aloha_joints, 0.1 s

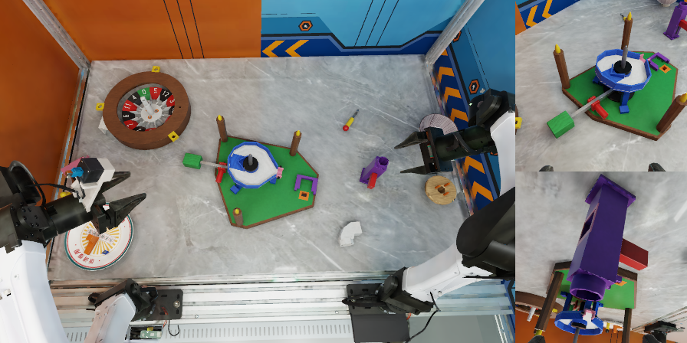R joints -24 105 90 -86 -34 52, 314 -342 162, 9 57 -82, -97 -13 -19, 55. L joints 28 60 61 -74 62 69, 225 259 271, 54 -71 -45, -79 -61 2, 54. Camera 33 21 837, 36 -1 -93, -3 -100 0
[0.489, 1.046, 1.062, -1.292, 1.087, 1.212, 0.58, -0.415, 1.839, 1.570, -1.493, -0.595, 0.914, 0.60]

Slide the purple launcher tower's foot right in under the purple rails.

[0.489, 1.046, 1.062, -1.292, 1.087, 1.212, 0.58, -0.248, 1.837, 1.679, -1.520, -0.298, 0.621, 0.60]
